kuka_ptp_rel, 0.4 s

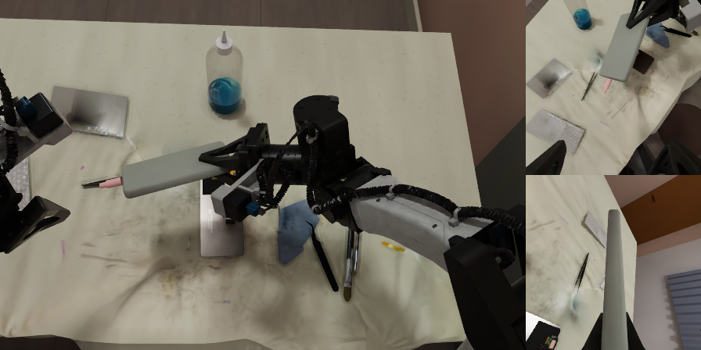R joints 32 102 55 22 -47 -81, 326 34 173, 15 94 -29, 50 18 85, 14. L joints -5 70 86 -83 23 43, 232 222 300, 34 -42 -84, -80 -60 -2, 93. Camera -19 -2 863, 43 -6 -90, -1 -100 6

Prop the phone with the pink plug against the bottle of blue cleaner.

R: PTP_REL {A1 -3.93, A2 4.80, A3 8.28, A4 -10.60, A5 -2.81, A6 9.39}
R: GRIP(0.0)
L: PTP_REL {A1 0.12, A2 -0.03, A3 -0.02, A4 0.03, A5 0.01, A6 -0.11}
L: GRIP(94.0)
